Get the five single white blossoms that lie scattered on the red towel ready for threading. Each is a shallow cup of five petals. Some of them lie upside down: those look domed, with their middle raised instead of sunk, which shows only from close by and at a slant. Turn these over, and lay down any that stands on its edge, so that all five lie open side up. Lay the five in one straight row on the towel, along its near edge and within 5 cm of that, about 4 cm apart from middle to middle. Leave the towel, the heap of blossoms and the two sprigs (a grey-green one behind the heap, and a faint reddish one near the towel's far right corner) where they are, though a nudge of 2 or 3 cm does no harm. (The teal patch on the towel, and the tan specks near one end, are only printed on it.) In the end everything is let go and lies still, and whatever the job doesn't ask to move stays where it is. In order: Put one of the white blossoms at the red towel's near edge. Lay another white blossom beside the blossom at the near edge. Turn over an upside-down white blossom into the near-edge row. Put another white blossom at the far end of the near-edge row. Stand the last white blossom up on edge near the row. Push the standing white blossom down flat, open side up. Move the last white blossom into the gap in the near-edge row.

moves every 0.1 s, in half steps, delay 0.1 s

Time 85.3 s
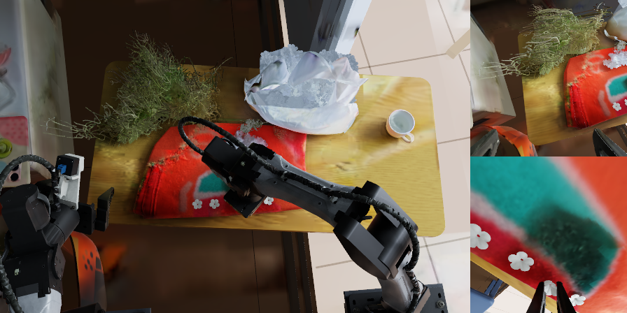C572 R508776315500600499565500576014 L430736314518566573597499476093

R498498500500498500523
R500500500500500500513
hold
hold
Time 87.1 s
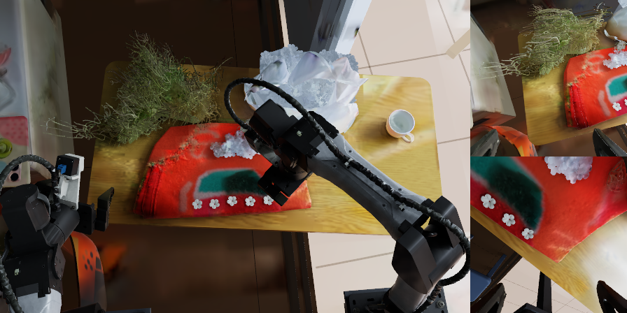C572 R528753320500600499567500575093 L430736314518566573597499476093

R531482494
R527480493
R527480493
R527480493
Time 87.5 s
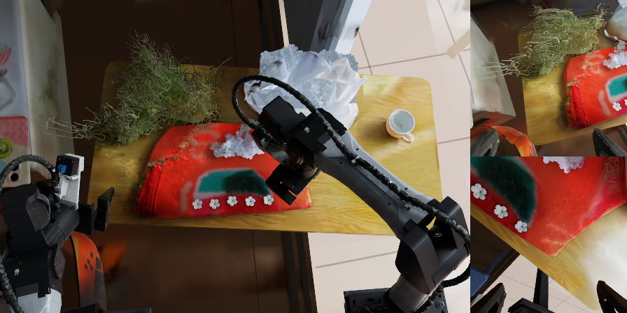C572 R532752320501600498566501575093 L430736314518566573597499476093

R525482493
R519486492
R513490489
R511490489
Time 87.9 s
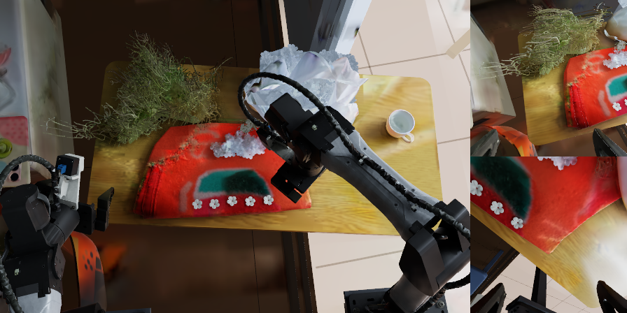C572 R534751321501600498566501575093 L430736314518566573597499476093

R511490489
R507490493
R504494496
hold
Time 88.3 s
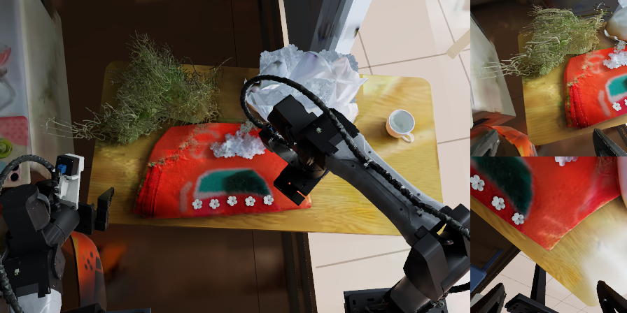C572 R535750320500600499565501576093 L430736314518566573597499476093

hold
hold
hold
hold
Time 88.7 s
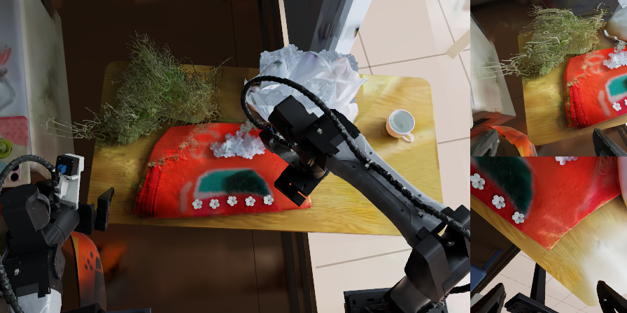C572 R535750320500600499565501576093 L430736314518566573597499476093

hold
hold
hold
hold
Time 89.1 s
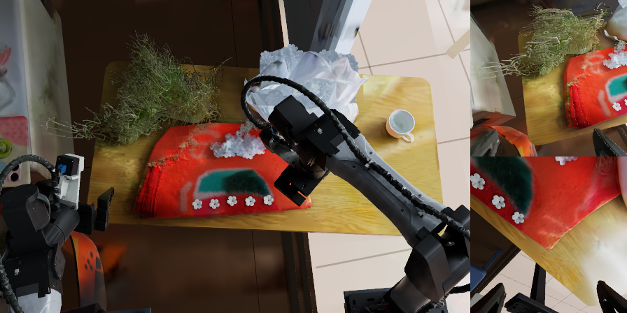C572 R535750320500600499565501576093 L430736314518566573597499476093

hold
hold
hold
hold
